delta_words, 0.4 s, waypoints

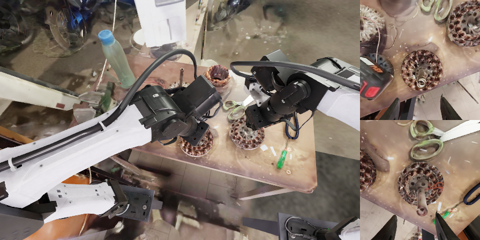R 201 499 239, -6 98 17, 94 0 33, 49. L 7 485 215, 22 92 31, 79 2 -61, 51. Camera 647, -6 89 45, 100 6 0

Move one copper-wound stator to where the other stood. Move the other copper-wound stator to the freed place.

R up 1 near 1 tipaway 0 open 1 L left 1 down 12 near 9 tipnear 3 cw 2 tipleft 2 close 1
